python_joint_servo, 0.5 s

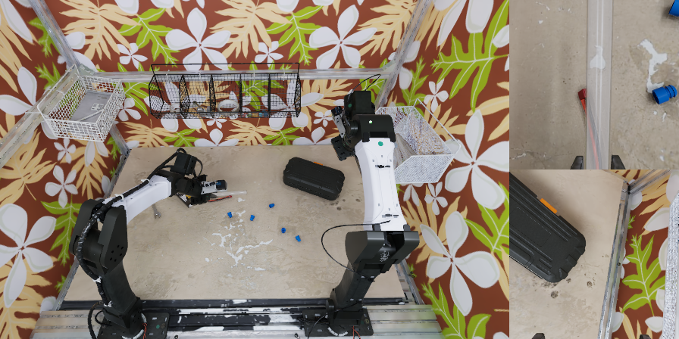R joints -2 102 127 -79 14 -23, 414 -359 334, 55 -27 -79, 15 -90 41, 53. L joints -19 107 78 -31 23 68, 410 88 100, 30 -53 -79, -94 -3 -34, 13. Camera -124 -64 874, 65 0 -76, -2 -100 -1
right.servo_j([-0.034, 1.775, 2.211, -1.372, 0.248, -0.393])
right.gripper.move(0.053)
left.servo_j([-0.326, 1.866, 1.367, -0.534, 0.407, 1.191])
left.gripper.move(0.013)

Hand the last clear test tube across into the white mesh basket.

right.servo_j([0.047, 1.702, 2.132, -1.419, 0.036, -0.407])
right.gripper.move(0.054)
left.servo_j([-0.392, 1.766, 1.316, -0.332, 0.473, 1.334])
left.gripper.move(0.000)
